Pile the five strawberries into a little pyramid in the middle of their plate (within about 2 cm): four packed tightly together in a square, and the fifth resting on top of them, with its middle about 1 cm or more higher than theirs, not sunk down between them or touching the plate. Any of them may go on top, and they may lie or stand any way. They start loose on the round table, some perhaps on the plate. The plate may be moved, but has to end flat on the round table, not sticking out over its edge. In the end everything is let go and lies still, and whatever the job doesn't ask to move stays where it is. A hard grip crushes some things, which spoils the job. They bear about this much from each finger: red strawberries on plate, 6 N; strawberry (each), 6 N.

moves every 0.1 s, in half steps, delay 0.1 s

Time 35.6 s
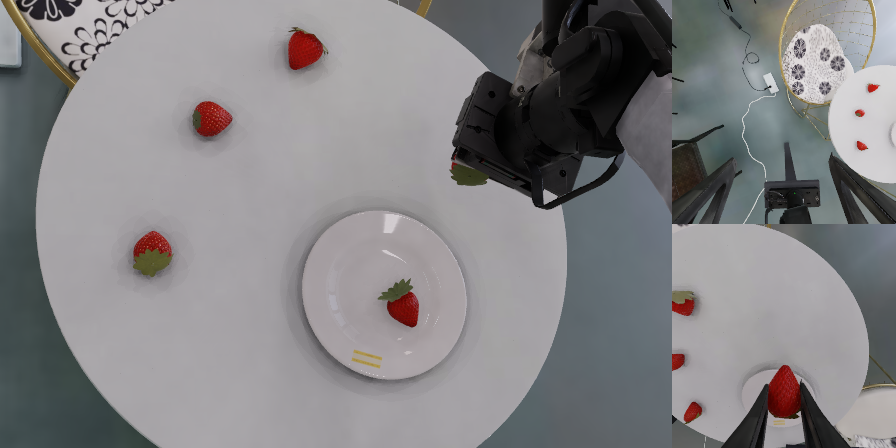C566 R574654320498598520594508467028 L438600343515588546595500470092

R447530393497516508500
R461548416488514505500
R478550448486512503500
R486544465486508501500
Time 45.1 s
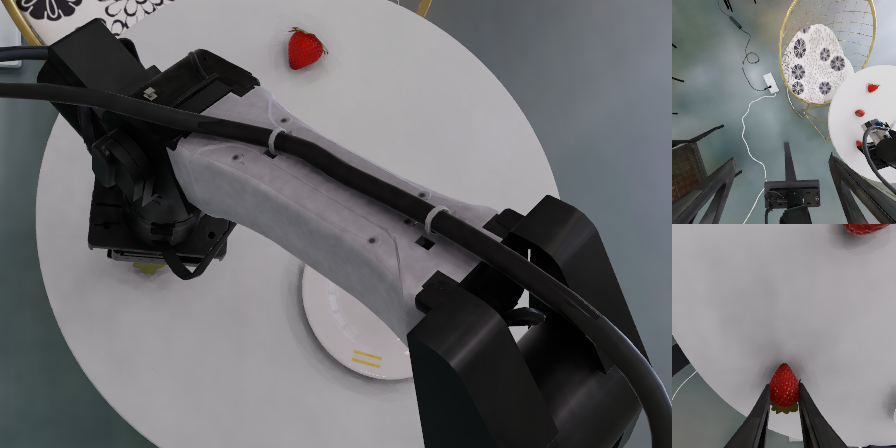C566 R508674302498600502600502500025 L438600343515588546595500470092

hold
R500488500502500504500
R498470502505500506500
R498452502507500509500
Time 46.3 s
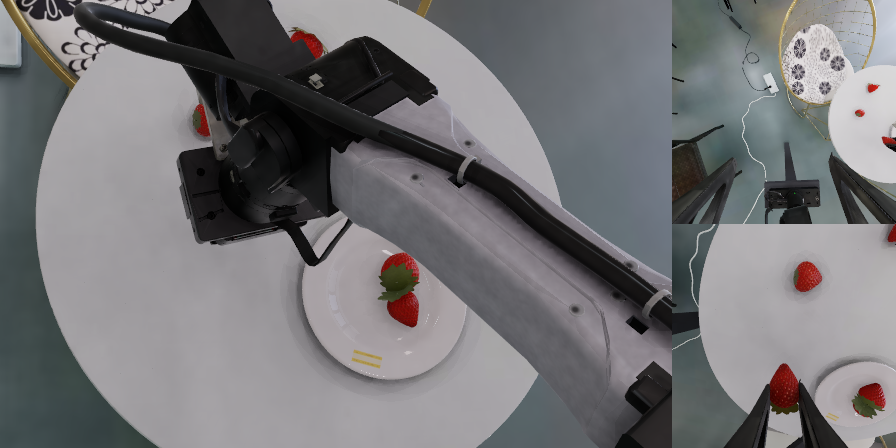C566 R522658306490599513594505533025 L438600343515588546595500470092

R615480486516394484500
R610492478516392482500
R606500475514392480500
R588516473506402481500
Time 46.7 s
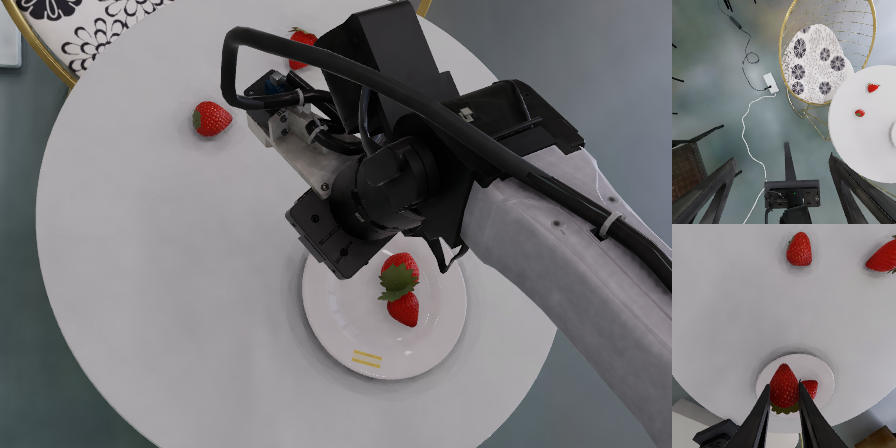C566 R543656304491598516564493577025 L438600343515588546595500470092

R572530474498414482500
R542536480493442489500
R520536484489464493500
R507526489492482499500
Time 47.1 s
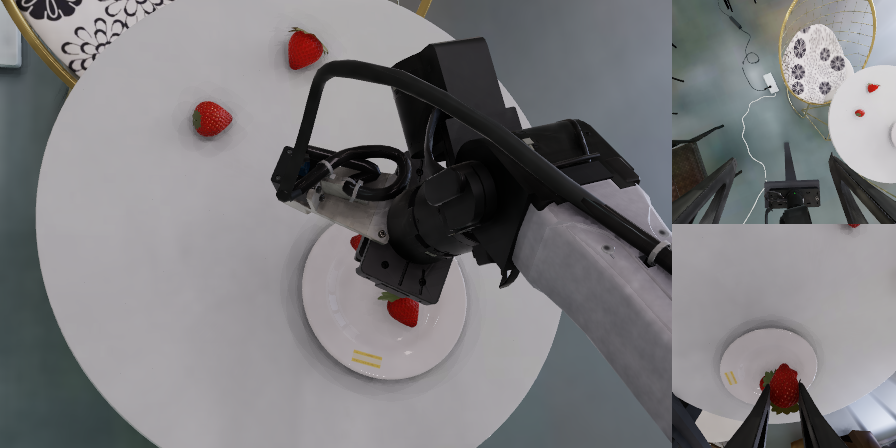C566 R553660301495599513532489594025 L438600343515588546595500470092

R507518487492492501500
R505508487
R505506487
R505506487
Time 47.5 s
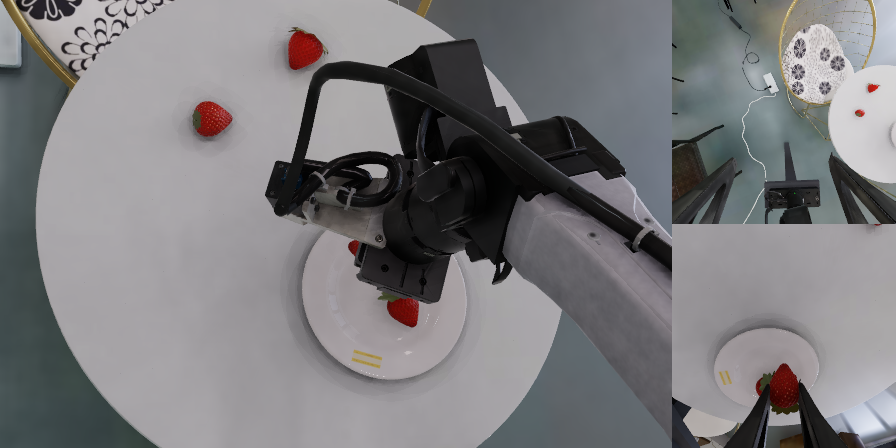C566 R554662301496599511523490597025 L438600343515588546595500470092

R505506487
R503502490
R499500494
R498498496
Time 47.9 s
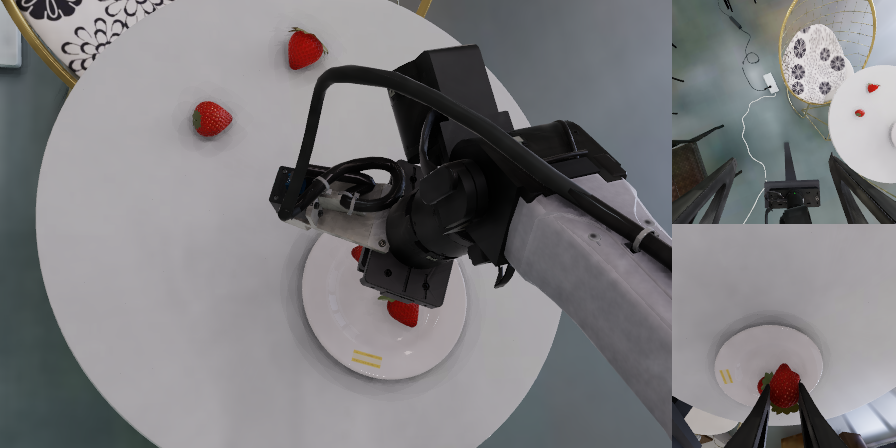C566 R555663300496600509524492597025 L438600343515588546595500470092

R498496496
R498496498
R498496500
R500496500
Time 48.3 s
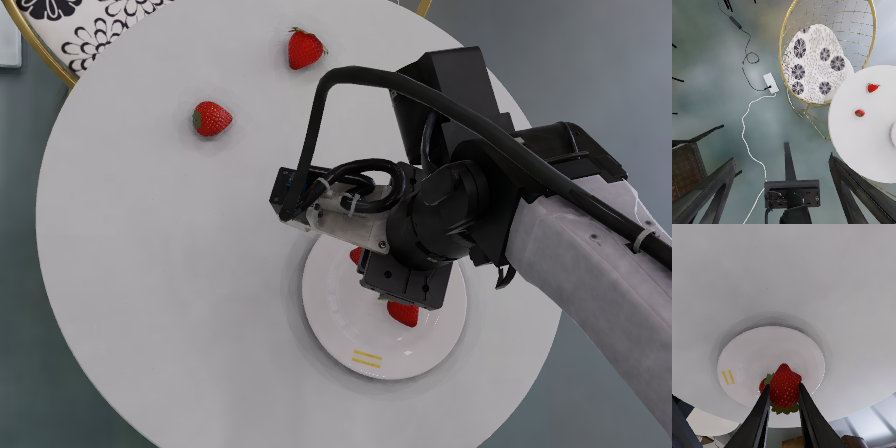C566 R555663299495600508524493597025 L438600343515588546595500470092

hold
hold
hold
hold
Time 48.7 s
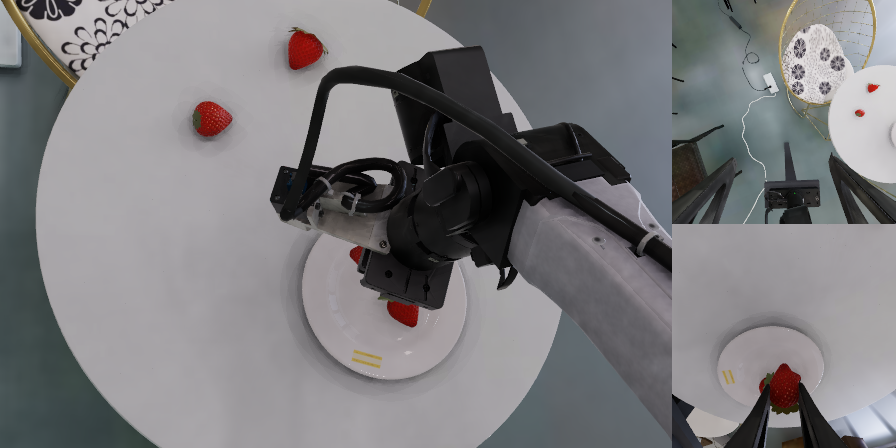C566 R554663299495599509524492597025 L438600343515588546595500470092

hold
R500510498496500498500
R502522498492500499500
R502534498488502497500
R502546496483500496500
R500546498485500495500
R498540500490500497500
R498532500492500499500
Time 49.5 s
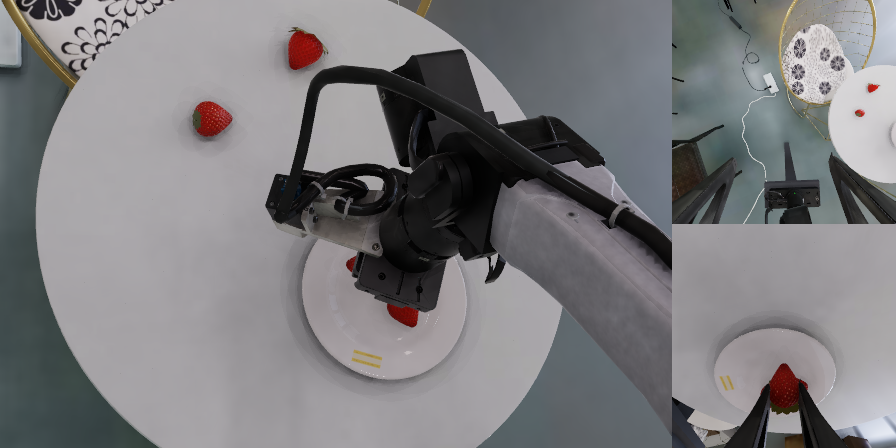C566 R555668299497600503524498597025 L438600343515588546595500470092

R500528498492500499500
R498522500494500499500
R498516500
R498514500
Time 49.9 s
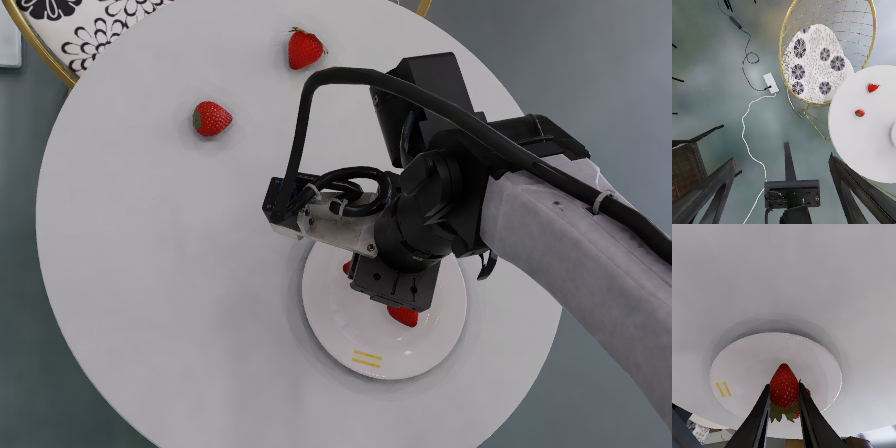C566 R555670299497600500524500597025 L438600343515588546595500470092

R498512502
R498512500
R498510500
R498506500
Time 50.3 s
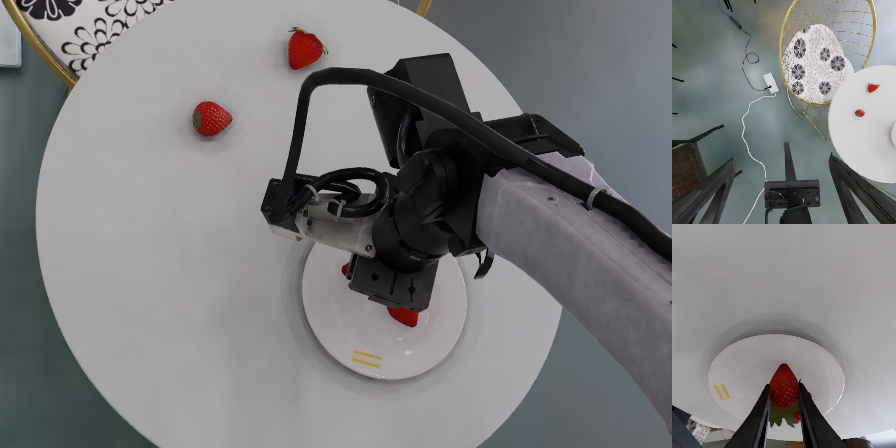C566 R555671299497600499524501597025 L438600343515588546595500470092

R498502500
hold
hold
R500500500500500500508
R500500500500500500508
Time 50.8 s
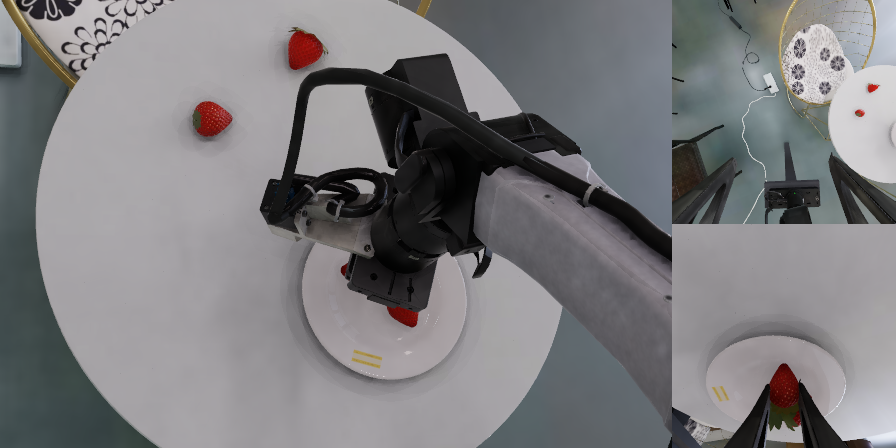C566 R555672299497600499524502597025 L438600343515588546595500470092

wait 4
R498488504504500502500
R499476506508500503500
R499464506512500503500
R497454506515500505500
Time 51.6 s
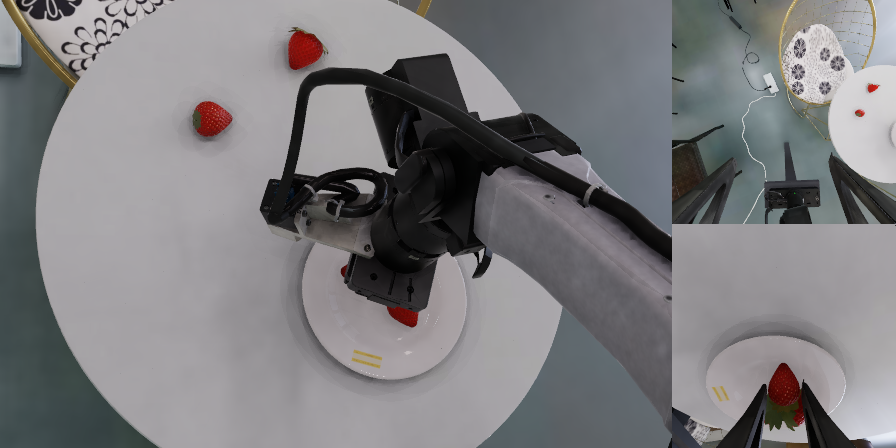C566 R555671299497600500524501597033 L438600343515588546595500470092

R499446506519500504500
R500444504519500506500
R498438516519514506500
R493436529517526508500
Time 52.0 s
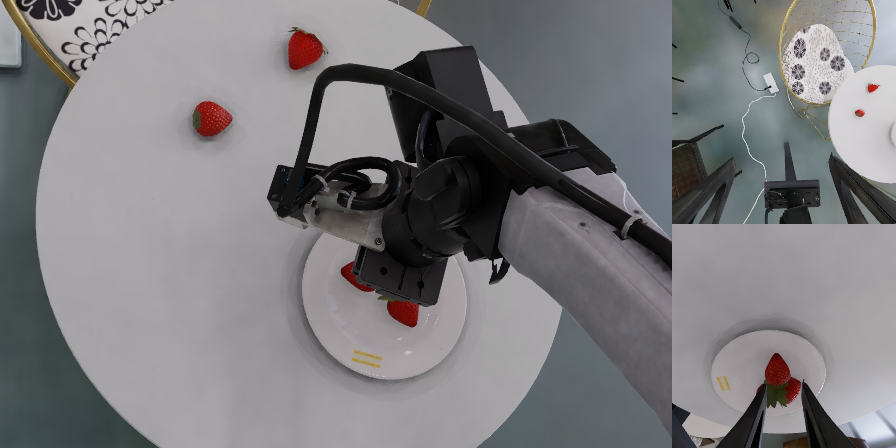C566 R554665300494599509525493597033 L438600343515588546595500470092

R482434560515554512514
R475424589518574518514
R472436601512590521506
R474452599504598524500
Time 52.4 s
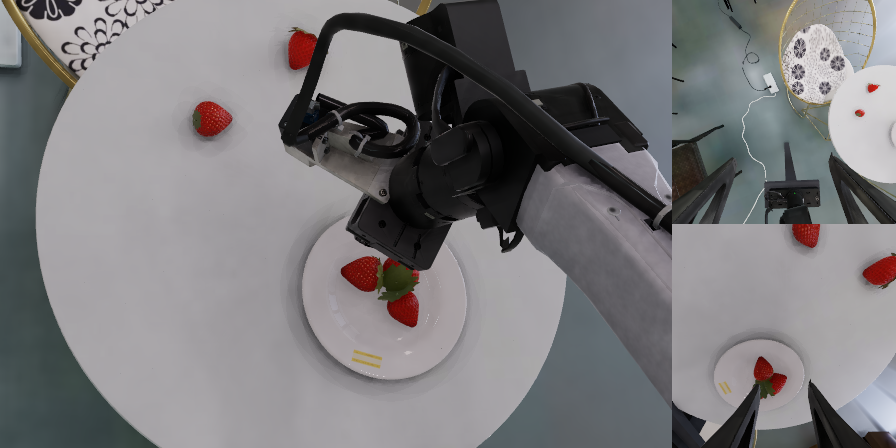C566 R551656310491598518547488588046 L438600343515588546595500470092

R474464599503602526500
R476470601503606526500
R478476599501606528500
R480482599499606528500
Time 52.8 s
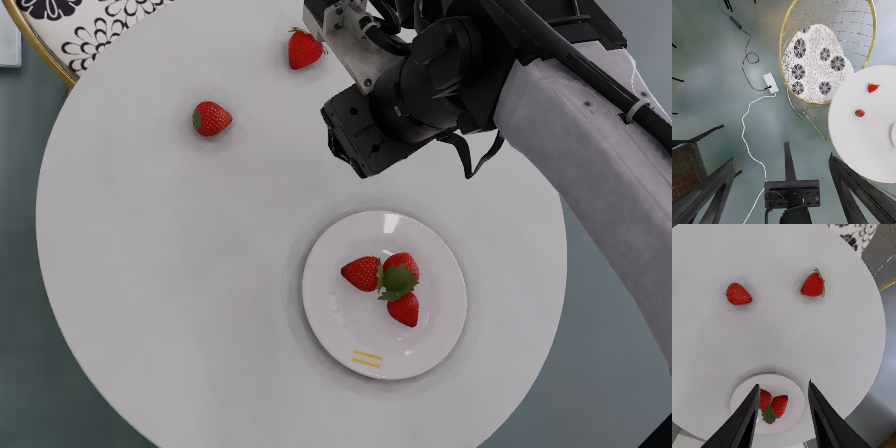C566 R547652324490597522579494561046 L438600343515588546595500470092

R482492596497606528500
R482498598497608528500
R484510594497608528500
R486516594497608528500
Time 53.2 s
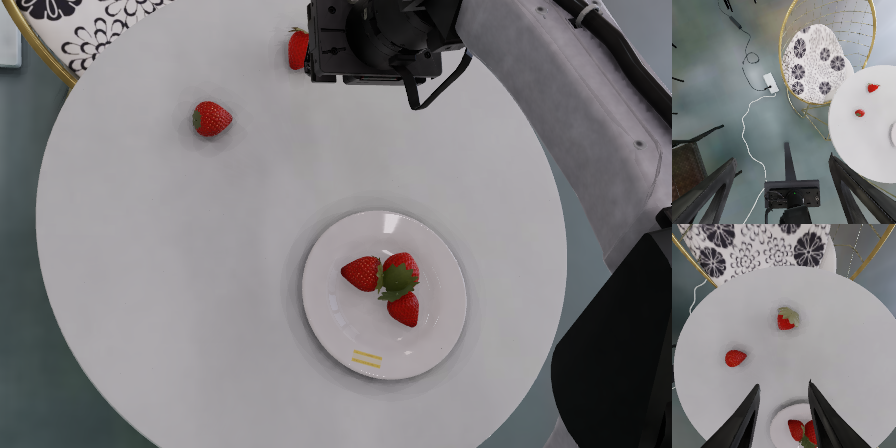C566 R542653342489596525599508510046 L438600343515588546595500470092

R490528579495596525500
R495536569494586521500
R502534542493558513500
R506528523495536507500
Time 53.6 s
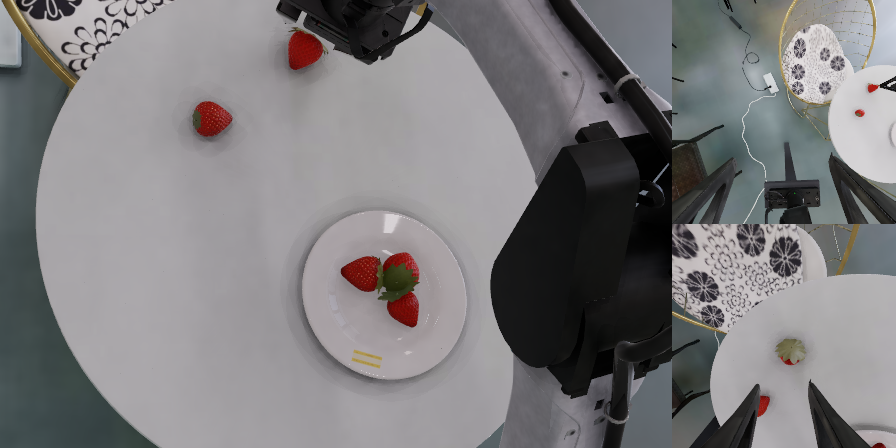C566 R540661354490596526592518466046 L438600343515588546595500470092

R508508515498520502500
R508492515502514500500
R508486515504510500500
R507486513504508500500
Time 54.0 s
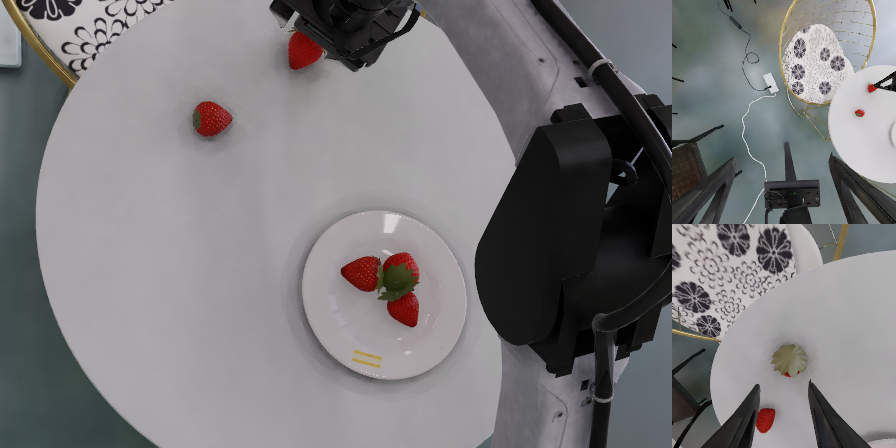C566 R540665355491597523588519457046 L438600343515588546595500470092

R507488513504506500500
R507488511504504500500
R507490509
R505494506
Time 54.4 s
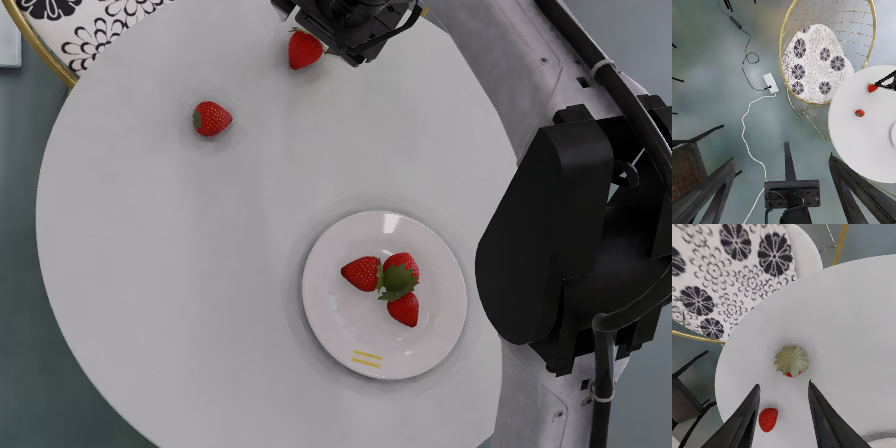C566 R540664356491597524588519456046 L438600343515588546595500470092

R502496504
hold
hold
hold
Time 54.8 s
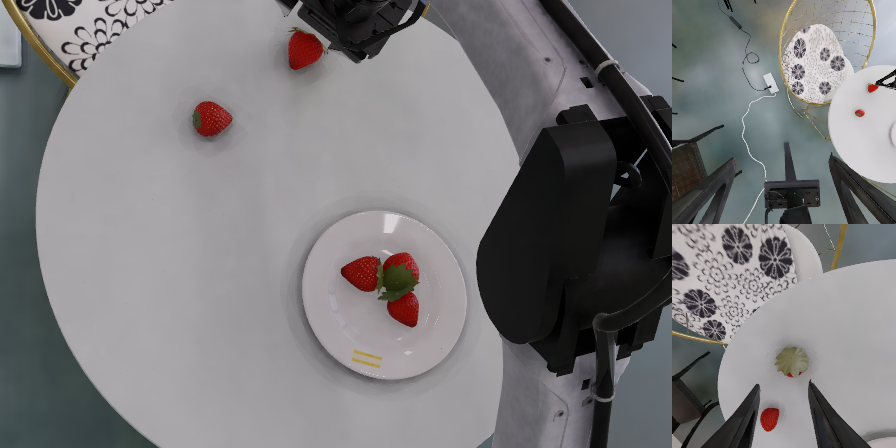C566 R540663356491596525587520455046 L438600343515588546595500470092

R504514502500502498500
R506526503498502496500
R506540503496502496500
R507550505494502497500
R507542505496502498495
R505534506498502498495
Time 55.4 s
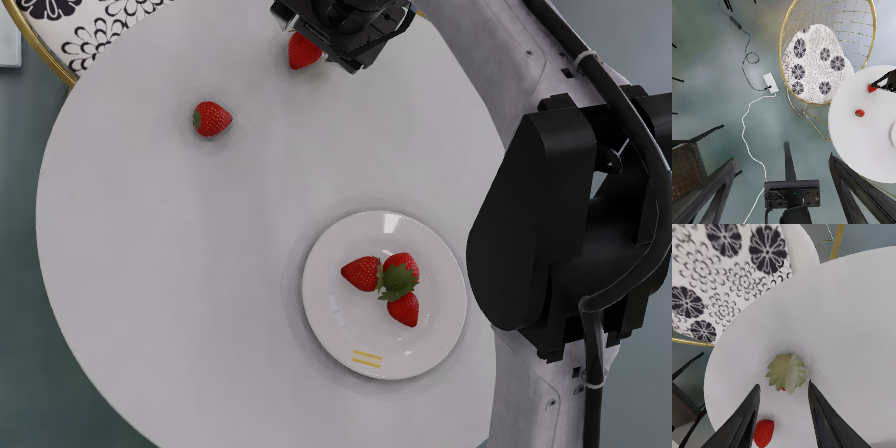C566 R541669356493597522587517454046 L438600343515588546595500470092

R503518508500502500495
R500512504
R500508504502500500495
R501502506502500500495
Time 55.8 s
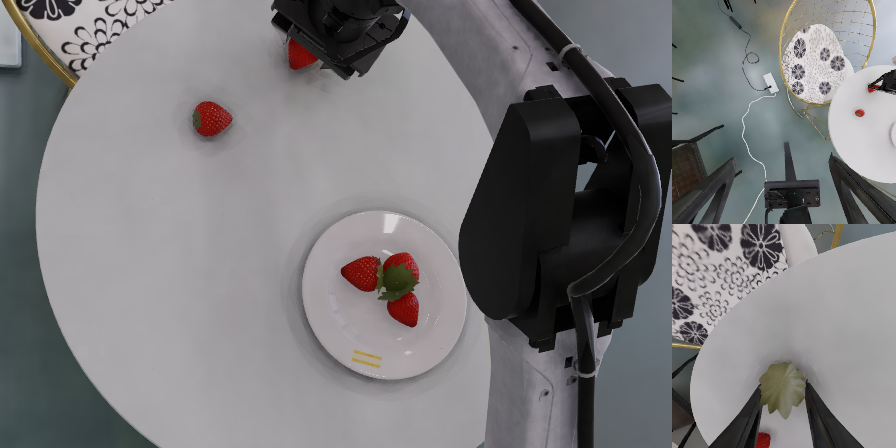C566 R542673356493598520587515453039 L438600343515588546595500470092

R500502504502500500495
R500500504502500500495
R500502504502500500495
R500502504502500500495
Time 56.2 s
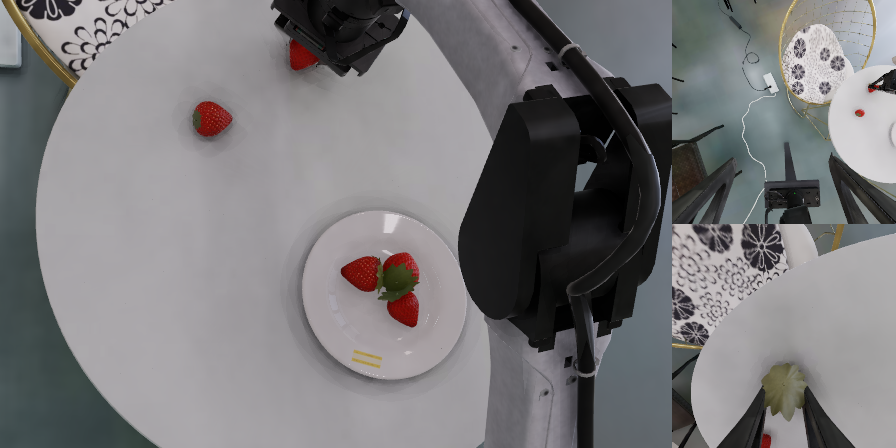C566 R541673357493598520587516453031 L438600343515588546595500470092

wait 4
R500484500502500500500
R500466502506500501500
R498448502510500503500
R498430502512500503500
R501404486515500505500
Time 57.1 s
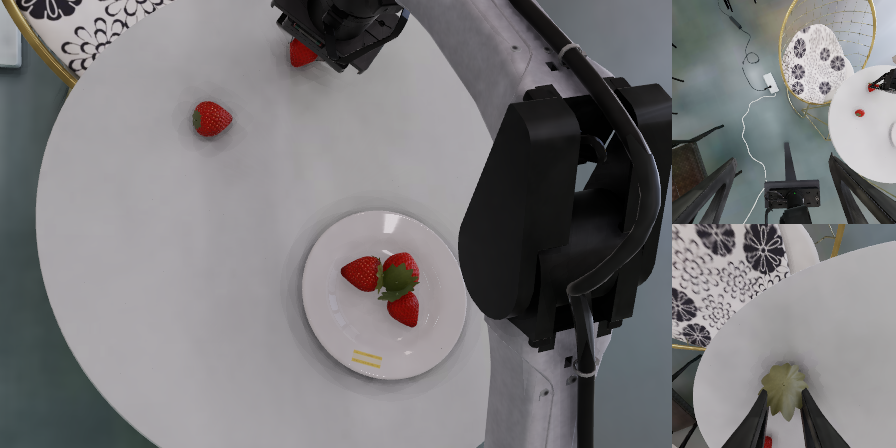C566 R542673357493598521587516453027 L438600343515588546595500470092

R505384469517500504500
R511370430519502506500
R516372402519504506500
R520388379517504506500
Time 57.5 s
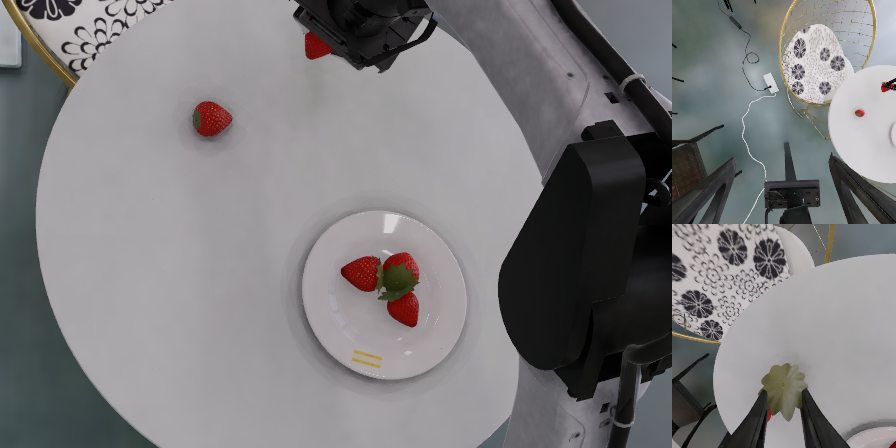C566 R543660351492596527586520454027 L438600343515588546595500470092

R520406369517504506500
R523438359515504506500
R523460355513504507500
R523488353511504507500
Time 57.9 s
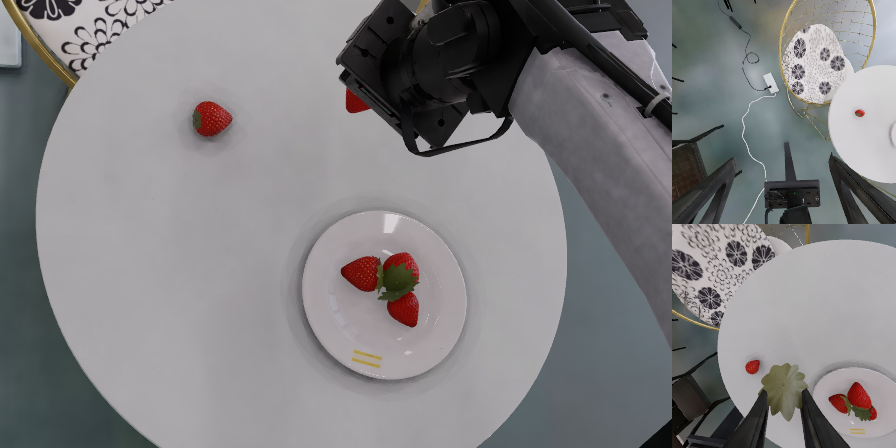C566 R549647330490593536584527453027 L438600343515588546595500470092

R523506355509504507500
R525532359505502506500
R526550367504502504500
R519564393498502502500
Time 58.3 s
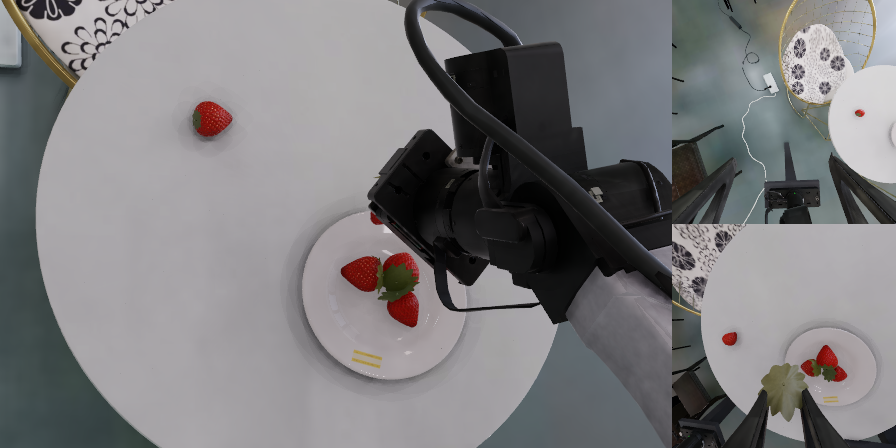C566 R555649306489591540582531451027 L438600343515588546595500470092

R513570416492502499500
R503560453488500497500
R499546472488498497500
R495524488494498499500
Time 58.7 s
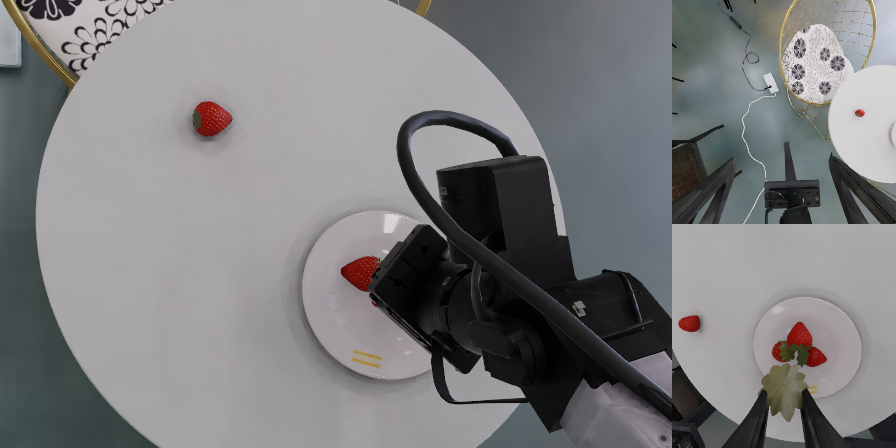C566 R558660294490593536581528449027 L438600343515588546595500470092

R497516486494498499500
R495510486
R495506488
R495506488
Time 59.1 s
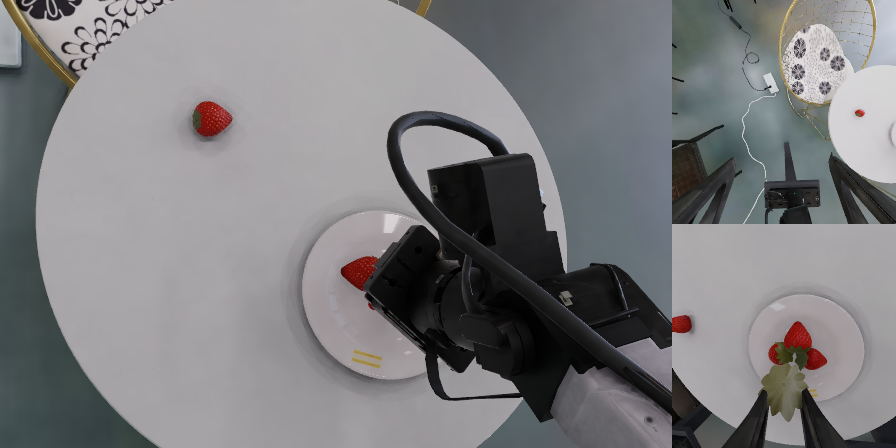C566 R558662294491594534581527448027 L438600343515588546595500470092

R495504488
R497504490
R499502494
R500500496
